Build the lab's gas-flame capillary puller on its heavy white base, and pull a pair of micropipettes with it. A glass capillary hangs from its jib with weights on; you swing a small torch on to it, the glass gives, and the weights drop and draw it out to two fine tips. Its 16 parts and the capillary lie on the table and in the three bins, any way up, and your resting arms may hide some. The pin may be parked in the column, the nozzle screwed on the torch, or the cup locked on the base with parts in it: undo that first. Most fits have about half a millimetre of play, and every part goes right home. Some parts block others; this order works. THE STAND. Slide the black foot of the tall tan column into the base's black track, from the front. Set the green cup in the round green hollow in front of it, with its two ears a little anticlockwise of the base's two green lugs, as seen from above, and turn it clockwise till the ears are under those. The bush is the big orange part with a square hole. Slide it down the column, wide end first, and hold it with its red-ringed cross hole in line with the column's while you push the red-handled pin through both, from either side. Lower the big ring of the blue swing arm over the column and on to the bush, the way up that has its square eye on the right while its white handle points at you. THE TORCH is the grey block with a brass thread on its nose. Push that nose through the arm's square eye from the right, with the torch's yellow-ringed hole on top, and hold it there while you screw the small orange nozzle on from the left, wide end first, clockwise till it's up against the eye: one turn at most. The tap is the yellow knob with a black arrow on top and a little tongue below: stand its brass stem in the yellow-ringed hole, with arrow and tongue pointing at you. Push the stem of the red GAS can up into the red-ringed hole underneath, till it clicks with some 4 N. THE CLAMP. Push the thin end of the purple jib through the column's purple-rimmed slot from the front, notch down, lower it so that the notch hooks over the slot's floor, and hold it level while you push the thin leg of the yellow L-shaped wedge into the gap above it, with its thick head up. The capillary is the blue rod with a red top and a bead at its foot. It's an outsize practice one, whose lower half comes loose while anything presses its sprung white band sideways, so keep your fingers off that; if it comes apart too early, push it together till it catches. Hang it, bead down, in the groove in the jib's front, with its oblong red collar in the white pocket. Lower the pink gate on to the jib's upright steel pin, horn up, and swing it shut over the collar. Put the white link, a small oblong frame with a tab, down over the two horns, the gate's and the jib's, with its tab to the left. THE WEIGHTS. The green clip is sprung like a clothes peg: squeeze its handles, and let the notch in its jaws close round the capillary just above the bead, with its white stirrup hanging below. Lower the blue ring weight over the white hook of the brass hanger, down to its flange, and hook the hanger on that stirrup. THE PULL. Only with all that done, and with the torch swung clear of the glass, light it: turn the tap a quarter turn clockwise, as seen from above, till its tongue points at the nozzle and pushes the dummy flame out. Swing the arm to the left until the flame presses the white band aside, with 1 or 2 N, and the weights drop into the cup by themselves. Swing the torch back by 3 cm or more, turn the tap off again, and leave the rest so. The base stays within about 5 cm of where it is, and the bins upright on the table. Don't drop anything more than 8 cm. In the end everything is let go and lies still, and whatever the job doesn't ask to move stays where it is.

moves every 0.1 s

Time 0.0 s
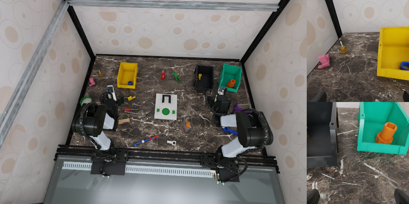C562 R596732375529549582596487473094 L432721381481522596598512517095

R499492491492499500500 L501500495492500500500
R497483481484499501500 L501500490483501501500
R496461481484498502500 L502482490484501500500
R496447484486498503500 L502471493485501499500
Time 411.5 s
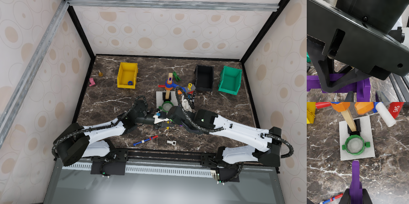C562 R526695331488579561598520494014 L520695318598521492489514402029

L502502503
L502502502
L502502502
L501502502
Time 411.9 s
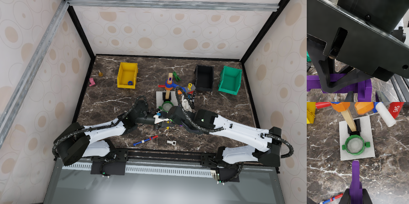C562 R526695331488579561598520494014 L521696318598521493490514401029

hold
hold
hold
L500501500500501500471
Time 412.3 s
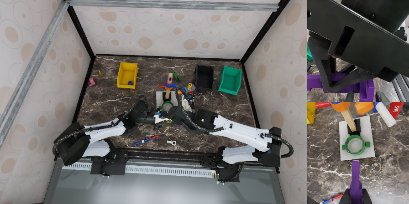C562 R526695331488579561598520494014 L521696319598521494491513401021

L500501499500501500471
L500501499500501500487
L499501500500500500487
L499500500500500500487
L499500500
L499500499
L500500499
hold
R500500500499500501517
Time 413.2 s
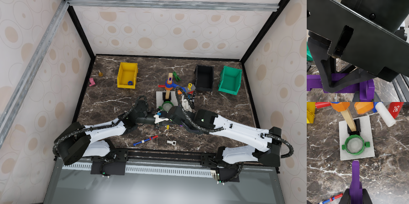C562 R526695331488579560598520494014 L521696319598521494491513401014

R500500499499500500517
R500500499499500501515
hold
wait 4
R506489490500501499500
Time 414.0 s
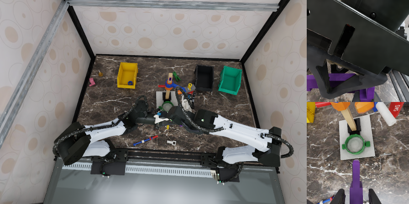C562 R526695331487579560598520494030 L521696318598521494491513401014

R513479482500503497500
R519469475501505496500
R520476483502505496500
R526490485505506495500
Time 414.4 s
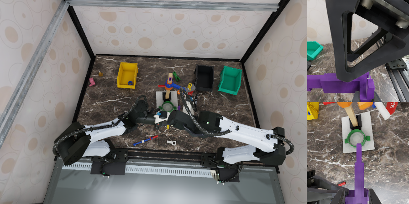C562 R527688324487580558598521494030 L521696318598521494491513401014

R529503486508507494500
R528518487510506493500 L486496505499502498490
R528532491510506492500 L473492510499503497490
R525534498510507493500 L465490511498504496490
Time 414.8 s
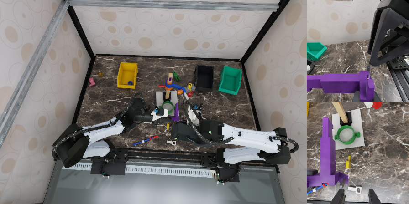C562 R534695317493579561599515492030 L517693323598518496493513401014

R508532499509506495500 L475493508497505497490
R491530500509505498500 L488497504496506497490
R480532499509504498500 L496499508494504497490
R485525502508504498500 L499499508496503497490
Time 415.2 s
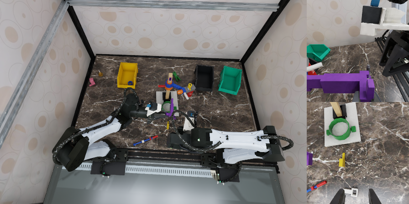C562 R531706315498577564599510491030 L512691327599514494493511401014

R485524502508504498500 L500493512497501496490
R484525502508503498500 L501488516497500494490
R480532499508502495500 L501484521497499493490
R478536499508501494500 L502483529496498492490
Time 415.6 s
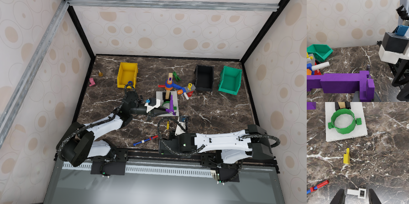C562 R523715313501576565599508489030 L512690332599509496495506400014

R477534501508500495500 L502482533496497492490
R476531502508500496500 L502483536495497492490
R482519504507500498500 L501486526497498494490
R485515512507500499500 L501489519498499496490
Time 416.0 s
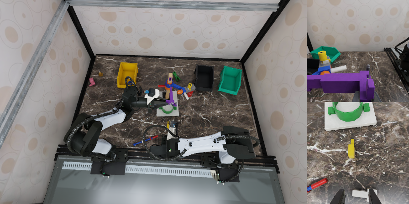C562 R517726312504575566599503490030 L513687342600503500500501400014

R489511519507499500500 L501493513
R491512523507499499500 L501496514498500498490
R495513524507499497500 L500500513
R499512520507498495500 L500501511498499500490
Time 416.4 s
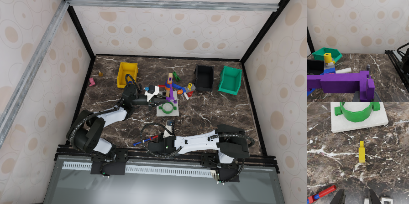C562 R512730316501575566599507490030 L513686345600502501501499400014

R502509515506498495500 L500499509
R507509513506499494500 L500498507
R511508513506500493500 L500500506
R514510514506501492500 L500502505
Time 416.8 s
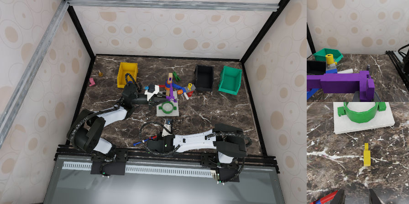C562 R511732318501575567599508491030 L514685346600501501501500400014

R514510514505501491500 L500502505
R515510513505501491500 L500502504
R514508512505501492500 L500501502
R513506509505501493500
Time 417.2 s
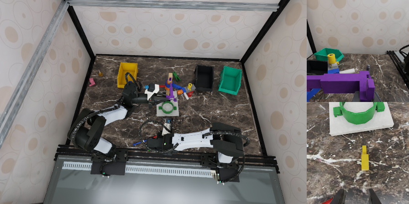C562 R511734320503575566599505489030 L514685347600501502502500400014

R513505508505500493500
R513504507505500493500
R513504507505500493500
R513504507505500493500
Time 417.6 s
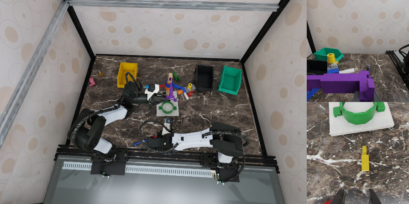C562 R512734321503574567599505490030 L514685347600502501501499400014

R513504507505500493500
R511503506505500494500
R506501504504500496500
R503499502
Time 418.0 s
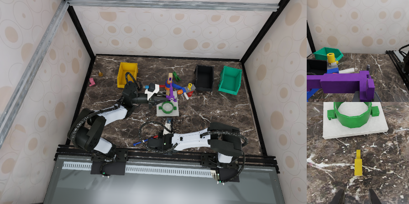C562 R514735322507572570599500490030 L514685347600502501501499400014

R502499501
hold
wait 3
R499503502
R498505505500499501500
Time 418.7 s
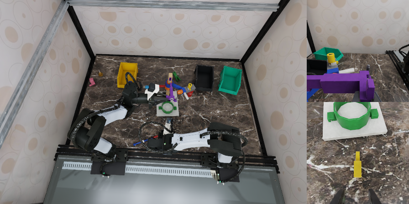C562 R514735323507571570599500490030 L514685347600502501501499400014

R498507507
R498509509
R496508509
R496508508
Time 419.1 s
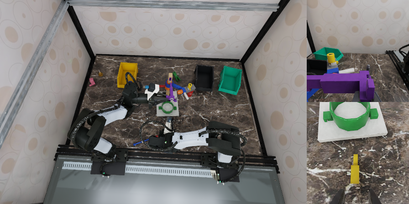C562 R516738325508571570599499490030 L514685347600502501501499400014

R495507507501500502500
R495506507
R495506507
R496505507
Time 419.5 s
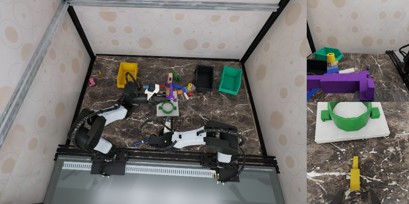C562 R516740327508570571599498490030 L514685347600502501501499400014

R496505507
R497505506
R496505506
R496504506
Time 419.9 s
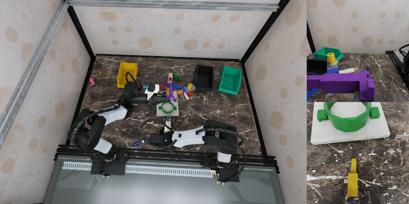C562 R516741328509570571599498490030 L514685347600502501501499400014

R495504506
R496504506
R497504505
R498504505500500501500
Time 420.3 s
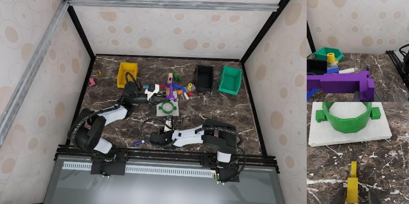C562 R517742329509570571599498490030 L514685347600502501501499400014

R497503504
R496502503
R495501502
R495500502
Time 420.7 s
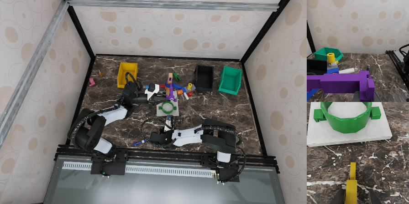C562 R517743330509570571599497490030 L514685347600502501501499400014

R496500501
R496500501
R497500500
R498500500
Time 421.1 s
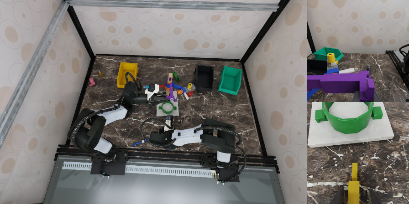C562 R516743330508570571599498490030 L514685347600502501501499400014

hold
hold
hold
R499499500499500501470
R499499500499500501470
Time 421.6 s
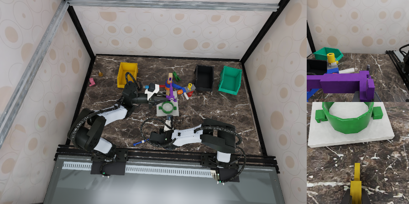C562 R516743330508570571599498490011 L514685347600502501501499400014

R499499500499500501489
R498500499499500501490
R498500499499500501490
R498500499
R498500499
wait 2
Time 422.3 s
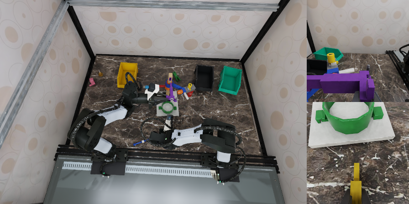C562 R516743330508570571599499490011 L514685347600502501501499400014

hold
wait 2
R503485499500500499490 L500501501
R506470498499501498490 L500501503
R508457498499501497490 L500500504
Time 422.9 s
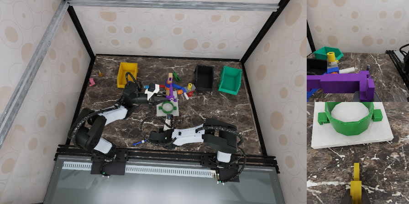C562 R516739330508571570599498490011 L514686348600502502502498400014

R510457497500502502490 L499499506
R514466495501503506490 L499498507
R518475493501503508490 L500498507501501500490
R518479492501504510490 L500498507
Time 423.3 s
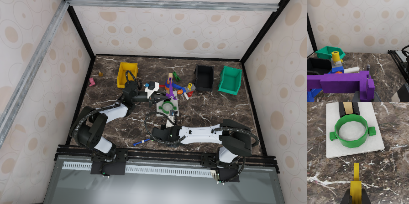C562 R517727330503571571599507488011 L514686350600502502502498400014

R525477490500504514490 L500497506
R530474488500505517490 L500499507
R524481490500504514490 L500501504
R520478493498503514490
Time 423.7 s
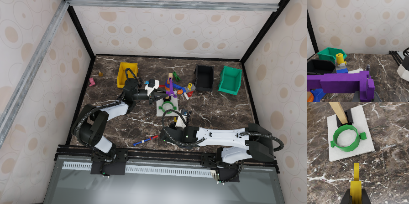C562 R524717327494570571596525484011 L514685353600502502502499400014

R519477496496503515490 L499502499
R517484496496502510490 L499501498
R516477500496502513490
R514476501495501513490
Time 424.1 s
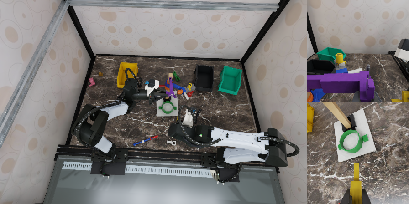C562 R528709326484570569590539481011 L514685353600502501501499400014

R511480501495501511490
R509472501495501514490
R506467502495500516490
R504470502496500515490
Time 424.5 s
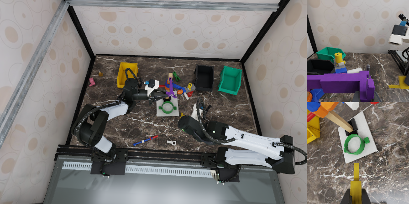C562 R533700328476571567582551476011 L514685353600502501501499400014

R504464502497499517490
R503463502496499518490
R502468502497499516490
R499468503499498516490
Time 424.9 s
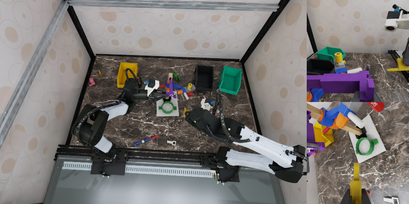C562 R536690329466568565572564472011 L514686353600502501501499400014

R496470503500498515490
R496467507501499516490
R495462508502499517490
R491464513505499518490
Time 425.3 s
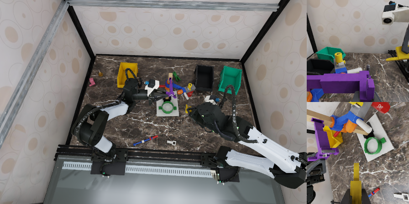C562 R537683331459564565562572469011 L514686353600502501501499400014

R485467518508499518490
R481469522510499519490
R479468525512499519490
R479473527512500518490
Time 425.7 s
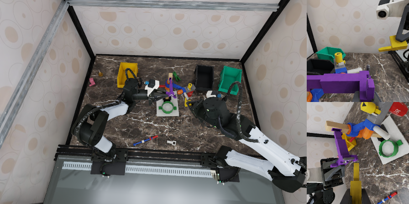C562 R535677337452554569551581472012 L514686353600502501501499400014

R479479526511500516490
R481483523510500514490
R484483520509500513490
R487482516509499512490
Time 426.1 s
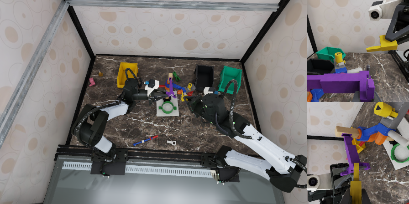C562 R532675343449546573543587475012 L514686353600502501501499400014

R489485513507500510490
R491490511506500508490
R492494511504500507490
R493497511504501506490
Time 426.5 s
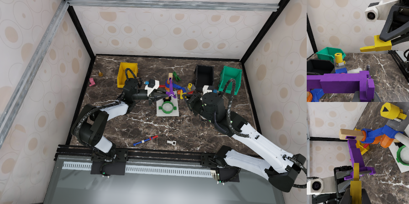C562 R531675346449544574540588476012 L514685352600502501501499400014

R494496510504501506490
R494494507504500506490
R495491506504500506490
R495490505504500506490
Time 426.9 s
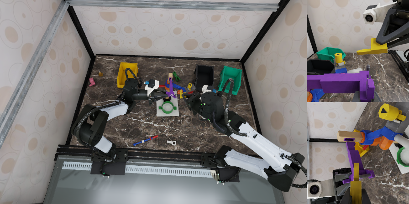C562 R530676347449544574540588475012 L514685352600502501501499400014

R495491504504499505490
R495491504504499505490
R495491504504499505490
R495492504504499504490
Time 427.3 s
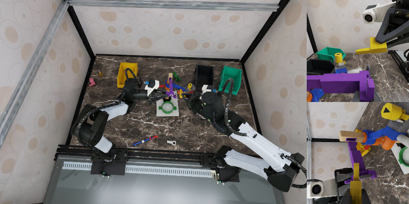C562 R530676347448542574538589477012 L514685352600502501501499400014

R496493503503500503490
R498495502503500502490
R499497501
hold
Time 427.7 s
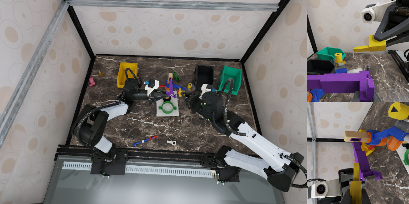C562 R529674348446539575536591479012 L514685352600502501501499400014

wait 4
L501500501
L502500501501499500490
L502500503
L501501504
L501500505
L501501506
L501500507
L502500508
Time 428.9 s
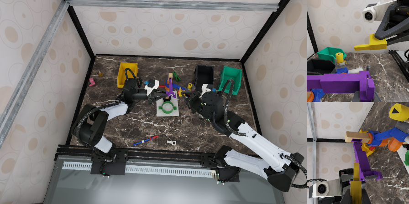C562 R529674348447538576536591479012 L513685353600502502502499400014

L502500509
L503500509
L503501510
L503501510
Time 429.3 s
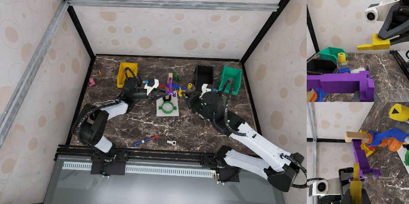C562 R529674348447538576536591479012 L513685354600502502502499400014

L503501508
L503500507
L503500506
L503500507
L503501507
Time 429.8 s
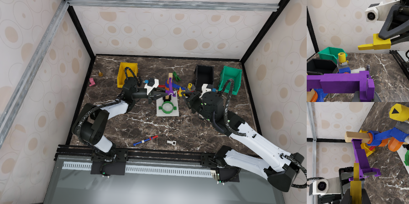C562 R529674348447538576536591479012 L513685355600502501501499400014

L503500507
L502501505
L501500503
hold
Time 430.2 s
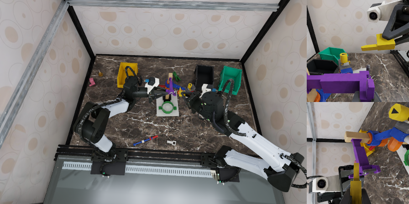C562 R529674348447538576536591479012 L514685356600502501501500400014

hold
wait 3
L500500501
L500500503500499500490
L500500505
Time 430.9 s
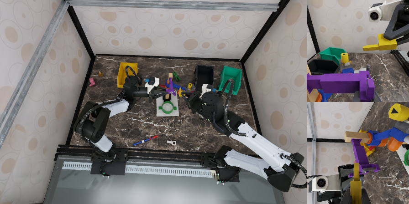C562 R529674348447538576536591479012 L514685357600502502502500400014

L500500506
L500500507
L500500507
L500500506
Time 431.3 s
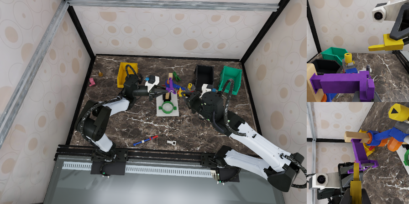C562 R529674348447538576536591479012 L514685359600502503503500400014

L500500506
L499500505
L499500505
L499500504
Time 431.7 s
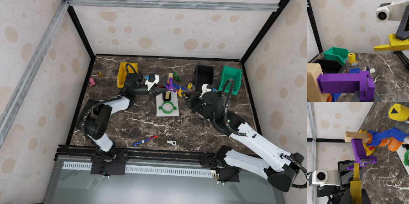C562 R529674348447538576536591479012 L514685361600502503503500400014

L499500504
L499500504
L499500504500499501490
L499500503
